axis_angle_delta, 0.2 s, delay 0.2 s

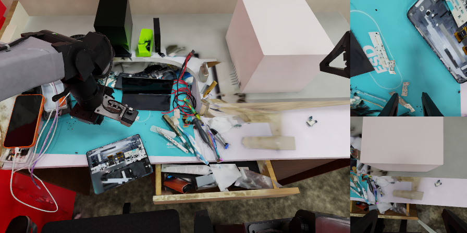R 277 -352 309, 48 1 -88, 0 -100 -1, 92. L 336 149 58, 1 -1 -100, -92 40 -2, 35. Camera 62 -5 553, 47 -9 -88, -10 -99 5

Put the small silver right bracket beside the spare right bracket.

right position: 0.0 0.0 0.0
left position: 1.6 1.9 -1.1; rotation: 0.13 0.16 -0.98 9.2; gripper: 3.5
